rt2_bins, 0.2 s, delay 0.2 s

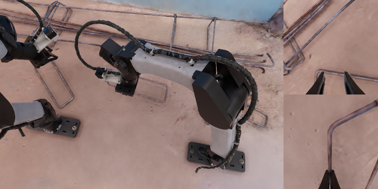R 173 54 76, 0 14 -99, 100 -7 -1, 5. L 252 374 110, 54 -24 -81, -61 -77 -18, 35. Camera -100 -58 713, 38 7 -92, 19 -98 0

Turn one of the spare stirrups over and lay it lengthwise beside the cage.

0 128 128 129 129 129 128 255 130 152 116 126 146 121 158
